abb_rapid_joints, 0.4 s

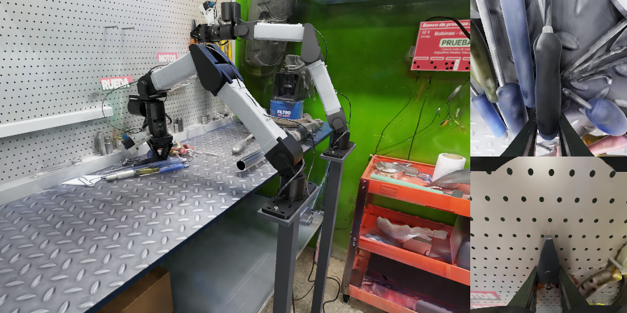R joints 15 116 120 -5 13 -1, 607 -113 422, 100 2 -2, 3 -100 2, 30. L joints 3 137 115 -69 0 -63, 459 252 15, -2 0 -100, 91 -41 -1, 28. Camera -231 826 352, 53 -77 -36, -83 -56 0
T_ROB_R: MoveAbsJ [14.5,116.4,120.0,-4.7,12.9,-0.7], vmax, fine, tool0;
T_ROB_R: g_MoveTo 29.6;
T_ROB_L: MoveAbsJ [3.1,137.3,115.4,-69.0,0.2,-62.8], vmax, fine, tool0;
T_ROB_L: g_MoveTo 28.3;

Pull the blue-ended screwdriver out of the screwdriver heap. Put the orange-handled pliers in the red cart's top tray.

T_ROB_R: MoveAbsJ [14.6,116.6,122.9,-6.5,13.5,-0.5], vmax, fine, tool0;
T_ROB_R: g_MoveTo 12.1;
T_ROB_L: MoveAbsJ [3.0,137.1,119.7,-73.5,0.2,-62.8], vmax, fine, tool0;
T_ROB_L: g_MoveTo 12.0;
